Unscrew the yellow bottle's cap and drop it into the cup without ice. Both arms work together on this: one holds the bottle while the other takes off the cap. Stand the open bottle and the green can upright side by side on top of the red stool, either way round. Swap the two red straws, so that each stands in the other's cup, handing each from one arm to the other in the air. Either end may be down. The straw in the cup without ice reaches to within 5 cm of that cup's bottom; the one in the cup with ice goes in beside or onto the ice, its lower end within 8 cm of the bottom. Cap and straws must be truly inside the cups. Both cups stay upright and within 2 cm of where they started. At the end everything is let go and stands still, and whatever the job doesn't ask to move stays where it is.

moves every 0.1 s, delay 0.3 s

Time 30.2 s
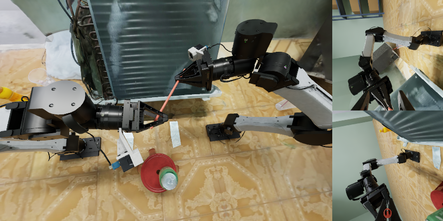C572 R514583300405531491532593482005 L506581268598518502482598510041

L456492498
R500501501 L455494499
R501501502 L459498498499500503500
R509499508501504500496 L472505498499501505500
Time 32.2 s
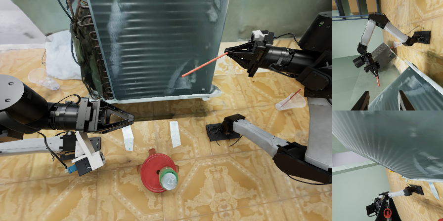C572 R553575322416529546519595476005 L486578267598520502480597509041

R537493511500518499496
R537494511500518499496
R538495512500518499496
R538495511500518498496
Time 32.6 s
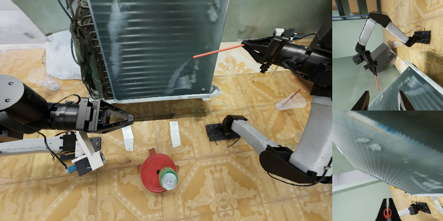C572 R567572328431529566515595474005 L486578267598520502480597509041

R539495510500518498496
R540495507500518498496
R540495505500518497496
R540496503500518496496
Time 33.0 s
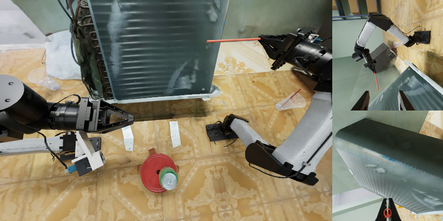C572 R581570332449529581509596472005 L486578267598520502480597509041

R540496502501517495496
R542497500500517495496
R542497499500517494496
R542498497499516492496
